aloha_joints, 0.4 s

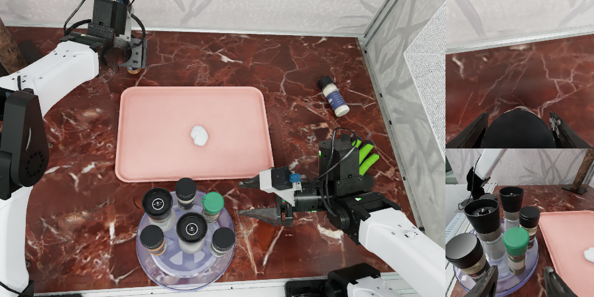R joints 11 63 22 -8 -67 -48, 181 -111 130, 8 95 -29, 100 -8 1, 51. L joints -17 135 109 -20 -6 -5, 602 142 71, 70 -10 -71, -15 -99 0, 66. Camera 7 -1 711, 43 -11 -89, -6 -99 10
[-0.296, 2.357, 1.908, -0.341, -0.105, -0.095, 0.71, 0.186, 1.098, 0.379, -0.143, -1.176, -0.832, 0.55]

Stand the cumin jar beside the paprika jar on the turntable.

[-0.296, 2.358, 1.908, -0.341, -0.105, -0.095, 0.27, 0.183, 1.105, 0.380, -0.137, -1.164, -0.819, 0.55]
